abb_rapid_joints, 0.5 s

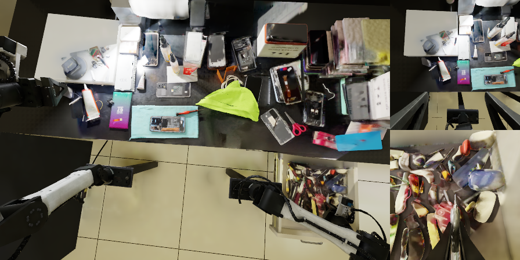R joints -111 159 98 -35 -31 -105, -66 -730 -177, 51 -10 -85, -14 -99 4, 13. L joints 13 76 98 -84 6 11, 272 357 324, 49 1 -87, 1 -100 0, 94. Camera 134 -83 759, 13 6 -99, 9 -99 -4
T_ROB_R: MoveAbsJ [-110.8,159.1,97.9,-34.6,-30.9,-105.1], vmax, fine, tool0;
T_ROB_R: g_MoveTo 13.0;
T_ROB_L: MoveAbsJ [12.9,75.9,98.1,-83.6,5.8,10.9], vmax, fine, tool0;
T_ROB_L: g_MoveTo 94.0;

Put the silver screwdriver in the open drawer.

T_ROB_R: MoveAbsJ [-111.2,161.2,97.7,-34.8,-31.8,-104.0], vmax, fine, tool0;
T_ROB_R: g_MoveTo 0.0;
